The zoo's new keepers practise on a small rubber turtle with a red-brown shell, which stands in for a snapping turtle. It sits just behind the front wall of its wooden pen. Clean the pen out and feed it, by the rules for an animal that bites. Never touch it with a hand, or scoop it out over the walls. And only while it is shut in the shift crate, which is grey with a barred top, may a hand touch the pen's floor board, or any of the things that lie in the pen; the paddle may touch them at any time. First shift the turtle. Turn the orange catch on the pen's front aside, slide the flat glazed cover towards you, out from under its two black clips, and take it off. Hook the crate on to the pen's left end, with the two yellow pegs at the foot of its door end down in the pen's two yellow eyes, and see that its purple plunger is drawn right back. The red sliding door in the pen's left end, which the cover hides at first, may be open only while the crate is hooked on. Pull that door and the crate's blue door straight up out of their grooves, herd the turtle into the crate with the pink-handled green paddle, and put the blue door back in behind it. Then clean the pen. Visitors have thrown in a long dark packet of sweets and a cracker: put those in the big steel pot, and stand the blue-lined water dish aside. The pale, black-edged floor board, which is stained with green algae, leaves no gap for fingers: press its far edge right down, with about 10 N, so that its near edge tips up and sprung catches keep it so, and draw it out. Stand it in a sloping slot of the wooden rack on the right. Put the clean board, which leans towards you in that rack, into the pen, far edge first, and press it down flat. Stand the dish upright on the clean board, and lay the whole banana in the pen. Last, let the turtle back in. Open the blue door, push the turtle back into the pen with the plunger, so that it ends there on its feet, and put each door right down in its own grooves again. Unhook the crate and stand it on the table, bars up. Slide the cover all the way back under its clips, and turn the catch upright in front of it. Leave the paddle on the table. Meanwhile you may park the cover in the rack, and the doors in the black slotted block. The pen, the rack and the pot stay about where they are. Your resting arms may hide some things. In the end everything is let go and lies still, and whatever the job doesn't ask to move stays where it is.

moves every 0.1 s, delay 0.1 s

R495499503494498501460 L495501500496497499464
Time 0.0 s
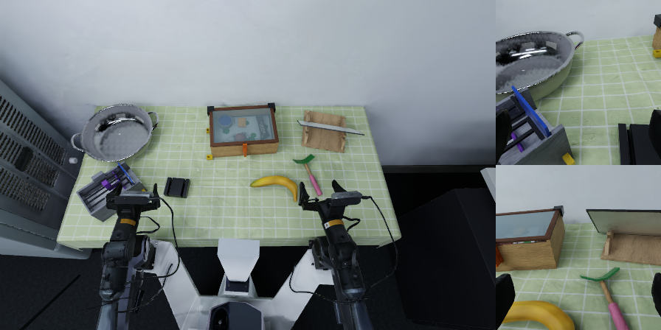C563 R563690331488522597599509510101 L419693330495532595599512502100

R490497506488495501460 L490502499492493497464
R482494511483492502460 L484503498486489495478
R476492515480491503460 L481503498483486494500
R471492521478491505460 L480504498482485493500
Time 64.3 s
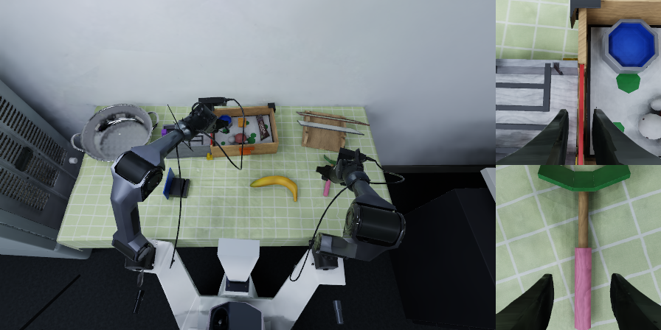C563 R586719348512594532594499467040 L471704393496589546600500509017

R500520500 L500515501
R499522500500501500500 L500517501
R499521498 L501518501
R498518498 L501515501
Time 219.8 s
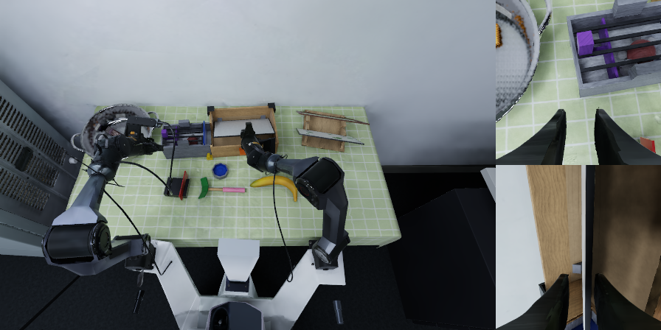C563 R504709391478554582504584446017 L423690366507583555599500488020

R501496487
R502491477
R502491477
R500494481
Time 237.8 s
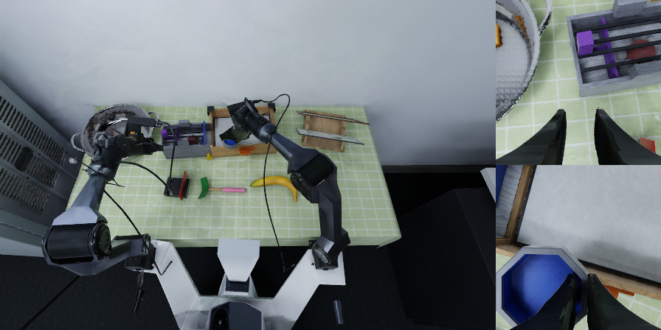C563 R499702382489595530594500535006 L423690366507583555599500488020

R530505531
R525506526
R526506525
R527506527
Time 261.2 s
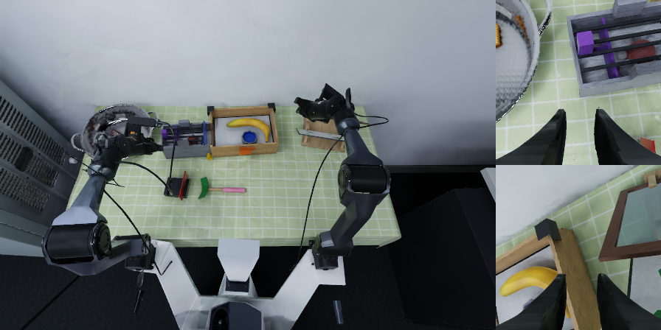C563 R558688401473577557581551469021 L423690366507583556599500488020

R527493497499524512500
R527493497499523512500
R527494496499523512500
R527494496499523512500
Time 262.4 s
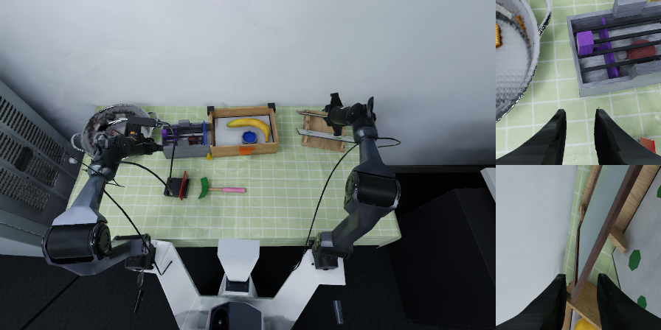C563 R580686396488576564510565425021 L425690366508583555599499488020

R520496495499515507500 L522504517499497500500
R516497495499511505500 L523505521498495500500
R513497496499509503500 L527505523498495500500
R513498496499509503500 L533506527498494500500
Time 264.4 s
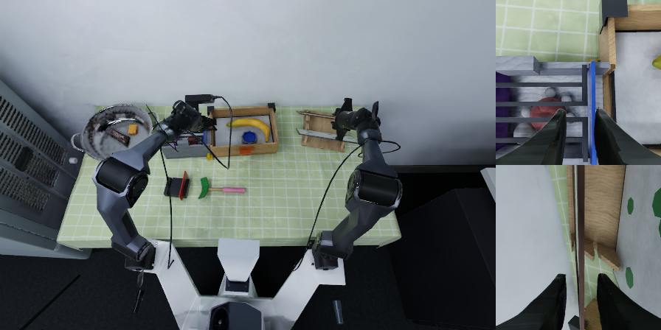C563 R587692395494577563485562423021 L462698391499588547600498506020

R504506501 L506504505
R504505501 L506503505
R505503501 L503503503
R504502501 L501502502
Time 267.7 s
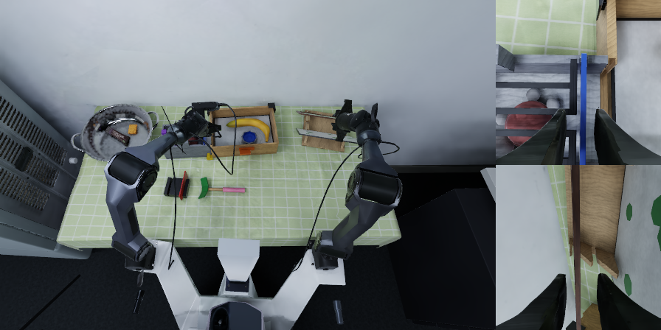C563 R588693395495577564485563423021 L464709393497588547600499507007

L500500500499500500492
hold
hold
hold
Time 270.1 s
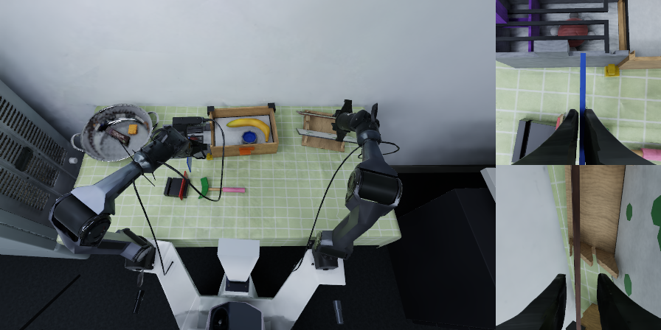C563 R588693395495577564485563423021 L454690358498590544600501503004

L476504481503505500497
L476505482502505499497
L473507483502506498497
L468509480502507498497
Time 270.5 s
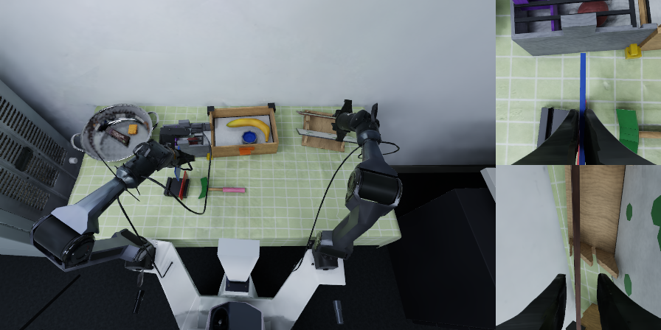C563 R588693395495577564485563423021 L444692351500590544600501498004

L476507485502506499497
L481514488503505499497
L484519492503504499497
L485522493503503499497
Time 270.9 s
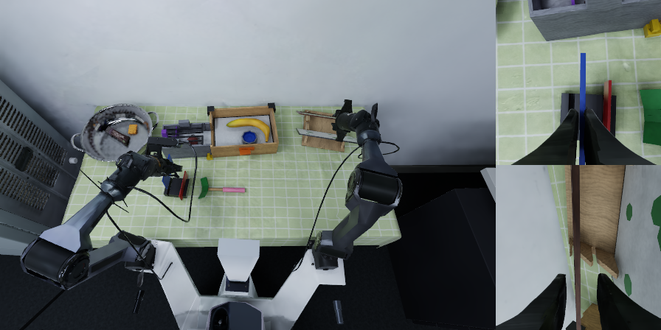C563 R588693395495577564485563423021 L436698346503590543600501492004

L489518495503503499497
L494514498503502499497
L498512500504501499497
L499510502504500499497
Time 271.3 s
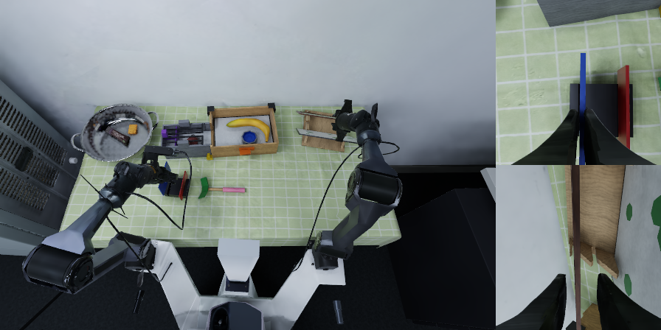C563 R588693395495577564485563423021 L434704344504590543599501489004

L500509502503499499497
L499508502
L499509502
L499510502
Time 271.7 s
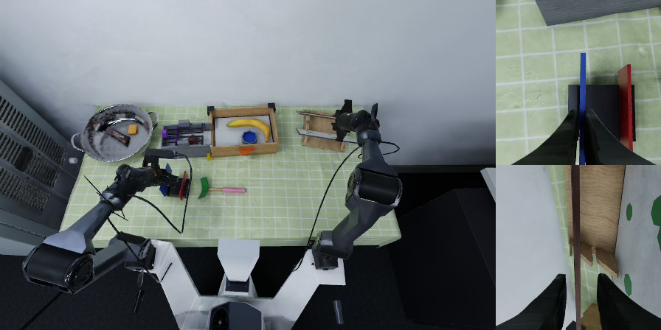C563 R588693395495577564485563423021 L434707344505589545599500489004

L499510502
L499507502
L499504501
L499502501
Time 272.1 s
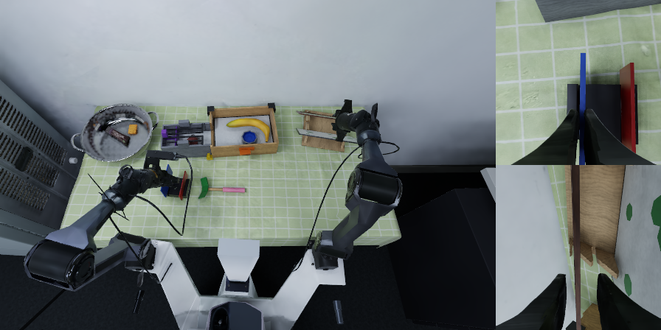C563 R588693395495577564485563423021 L434709344505589545599500490004

L498501501
L498501501
L499501501
hold
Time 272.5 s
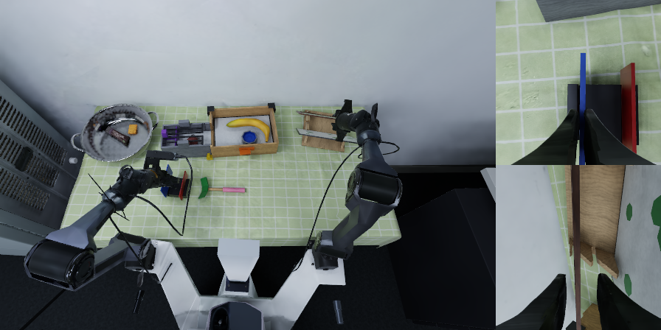C563 R588693395495577564485563423021 L434709344505589545599500490004

hold
hold
hold
hold
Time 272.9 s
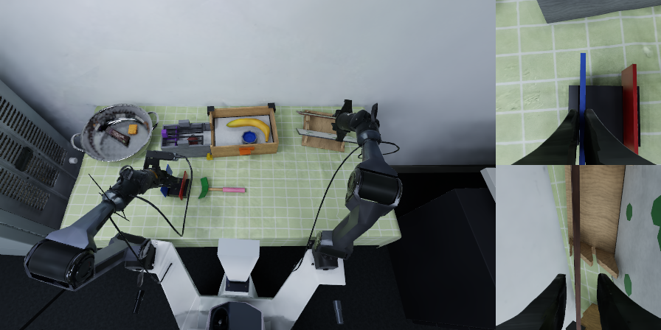C563 R588693395495577564485563423021 L434710344505589546599500490004

L500505500
L501510501500501500497
L501513501
L501512501
L501509501
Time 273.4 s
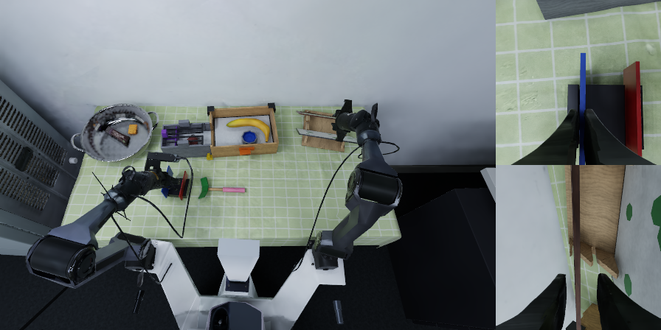C563 R588693395495577564485563423021 L434713344505589545599500489004

L501509501
L501509500
L501509500
L501507500
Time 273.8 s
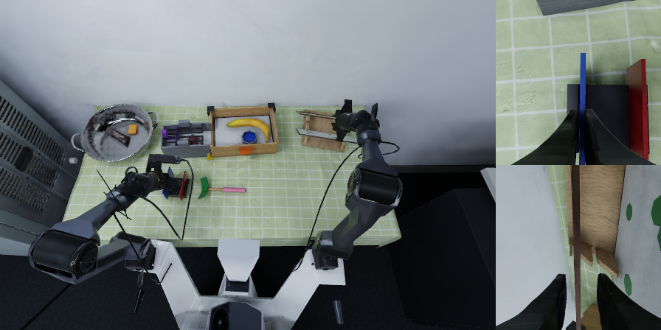C563 R588693395495577564485563423021 L433716344505589546599500490004

L501504500
hold
hold
hold
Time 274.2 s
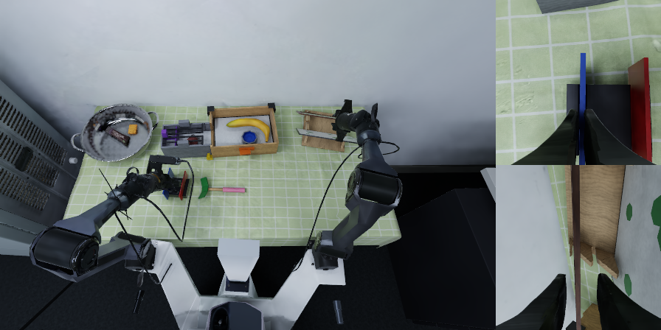C563 R588693395495577564485563423021 L434717345505589546599500489004

L501500499500500500515
L501500499500500500515
L500499499500500500511
hold
L500486500
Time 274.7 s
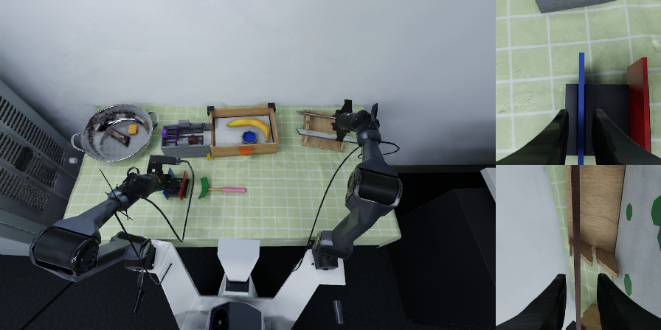C563 R588693395495577564485563423021 L434717345505589546599500489017

L500474500
L499468505
L498467510
L496474520500497499522
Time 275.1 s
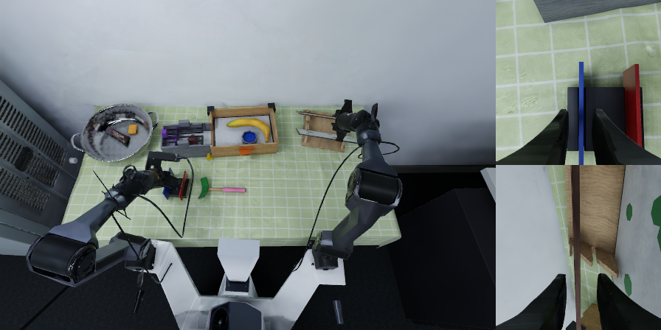C563 R588693395495577564485563423021 L434710346504589545599501489017

L495479528500496499522
L494485536500495499512
L493488540499495499500
L493490539500495499500
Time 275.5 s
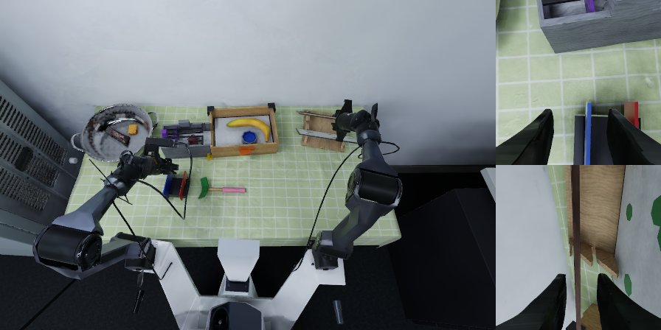C563 R588693395495577564485563423021 L432704357503589546600501493039

L493490539500495499500
L492490539500494499500
L492489539499494499500
L492489538499494499500
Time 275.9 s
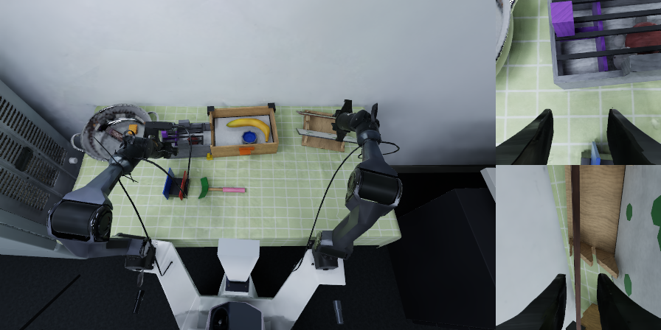C563 R588693395495577564485563423021 L431702371501588547600501498039

L493490535499495499500
L493491530500495499500
L493492525500496499500
L494494516499496499500
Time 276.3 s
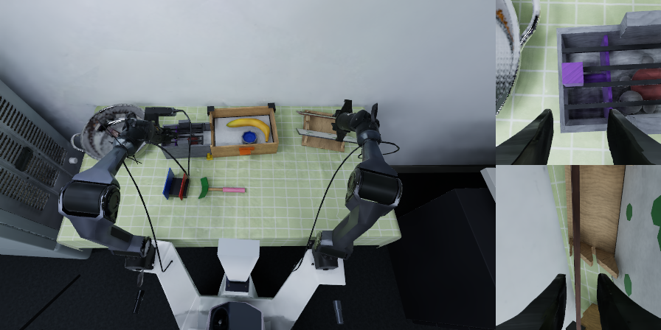C563 R588693395495577564485563423021 L429700382499588547600500502039

L495494513499497499500
L496494511499497499500
L496494511
L496495509
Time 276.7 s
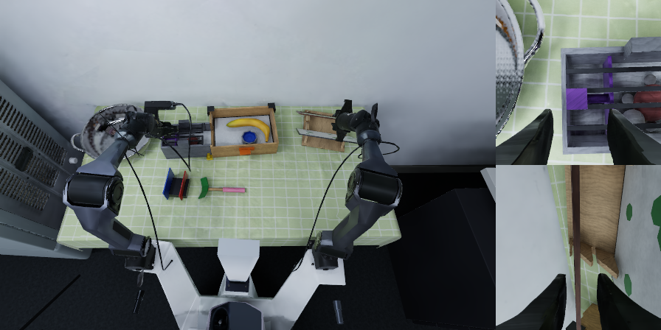C563 R588693395495577564485563423021 L429699387498589546600500504039

L496495508500497500500
L496495508
L496495508
L496495507
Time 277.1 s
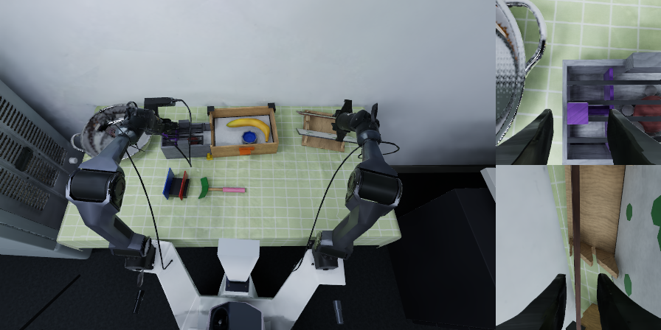C563 R588693395495577564485563423021 L428699389498588547600500505039

L496495504
L496496501
L497496500
L497496500
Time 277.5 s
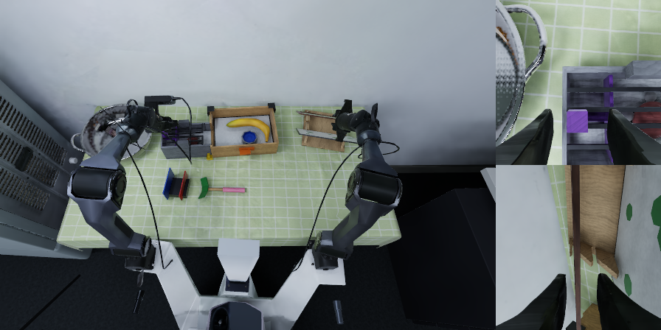C563 R588693395495577564485563423021 L428699390498588547600500506039

L497496500
L497497500
L498498500
hold
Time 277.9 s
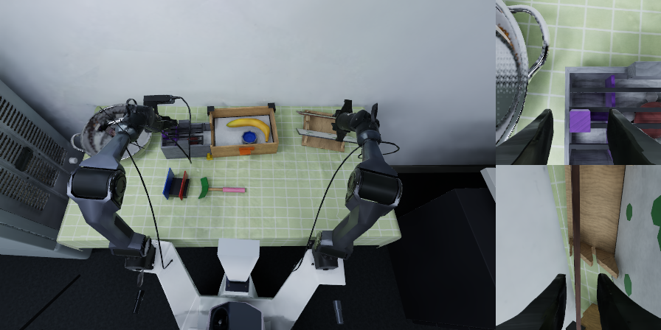C563 R588693395495577564485563423021 L427698390497589546600500506039

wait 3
L500507500
L499513500
L499517500
L500518500
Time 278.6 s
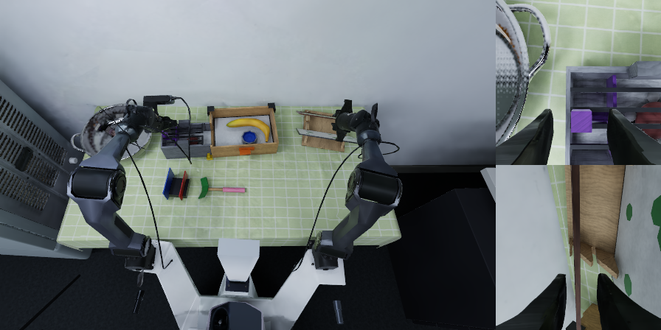C563 R588693395495577564485563423021 L427700390497589546600500506039

L500515500
L500513501
L500512501
L500513500
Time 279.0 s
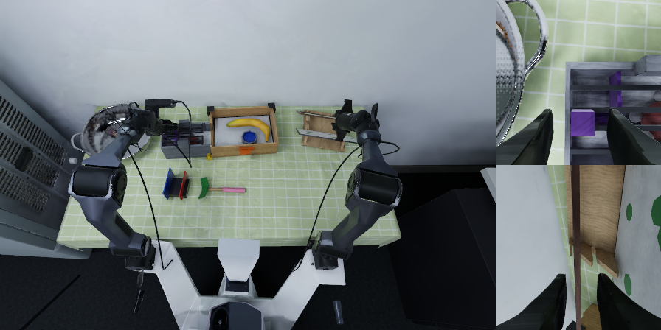C563 R588693395495577564485563423021 L427704390497589546600500506039

L500513500
L500511500
L501507500
L501505500
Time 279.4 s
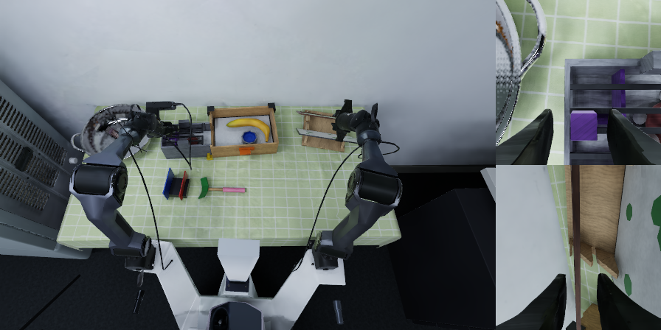C563 R588693395495577564485563423021 L427706390497589546600500506039

L501504500
L501504500
L501504500
L501503500
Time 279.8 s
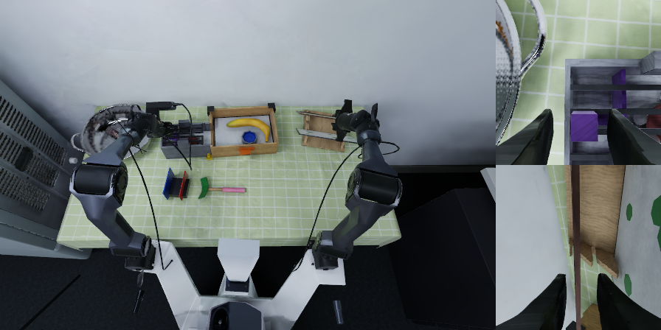C563 R588693395495577564485563423021 L427706390497589546600500506039

L501502500
hold
hold
hold
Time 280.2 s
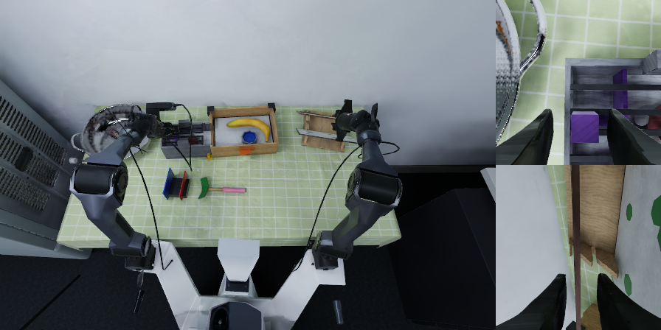C563 R588693395495577564485563423021 L427707390497589546600500507039

hold
L500500500500499500469
L500500500500499500469
L500500500500499500482
L500500500500500500491
